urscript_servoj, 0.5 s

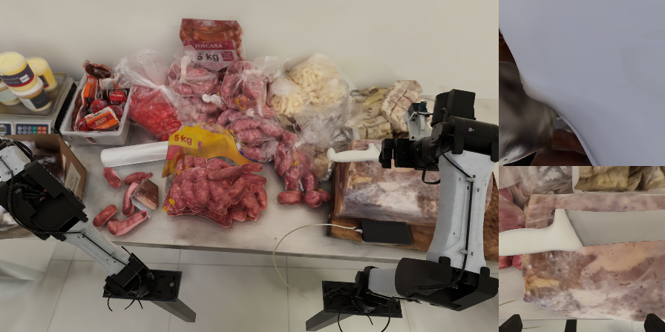R joints -12 77 97 -84 -5 -11, 275 -355 306, 43 0 -90, -1 -100 0, 94. L joints 54 106 83 -58 -22 -54, 168 655 115, -23 34 -91, 93 36 -10, 74. Camera -159 -8 914, 54 4 -84, 6 -100 0
servoj([-0.2144, 1.3508, 1.6972, -1.4727, -0.0841, -0.1863]) # right
rq_move(1) # right
servoj([0.9505, 1.8494, 1.4477, -1.0122, -0.3908, -0.9441]) # left
rq_move(55) # left

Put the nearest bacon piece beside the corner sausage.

servoj([0.9552, 1.8593, 1.4597, -1.0278, -0.3730, -0.9403]) # left
rq_move(57) # left
